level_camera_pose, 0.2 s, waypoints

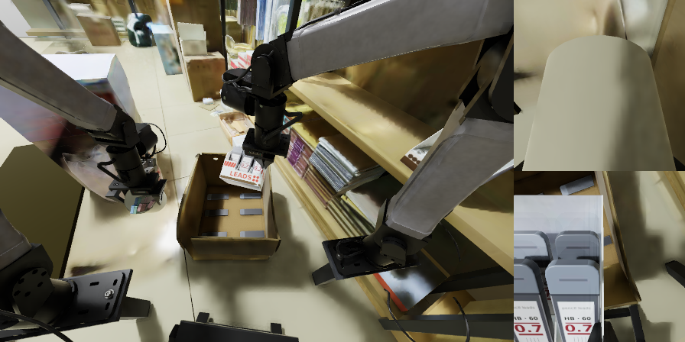R 49 327 312, 6 99 9, 97 -4 -24, 2. L -308 475 271, -5 98 -17, 99 7 11, 85. Camera 277, 6 75 66, 100 -8 0
R512582328506599509597496476002 L423619318495598483599507511085

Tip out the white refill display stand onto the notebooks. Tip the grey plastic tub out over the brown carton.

R499585324493599489596504473000 L424616320495599487599507511044
